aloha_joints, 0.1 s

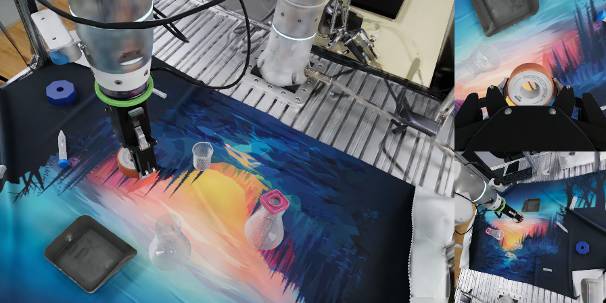R joints -22 -24 29 103 -14 33 39, 595 -76 172, 0 -1 -100, -45 -89 1, 70. Camera 909 243 782, -56 -24 -79, -50 86 9
[-0.392, -0.417, 0.504, 1.793, -0.246, 0.581, 0.685, 0.72]

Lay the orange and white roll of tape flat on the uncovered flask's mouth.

[-0.357, -0.440, 0.500, 1.767, -0.254, 0.576, 0.682, 0.30]
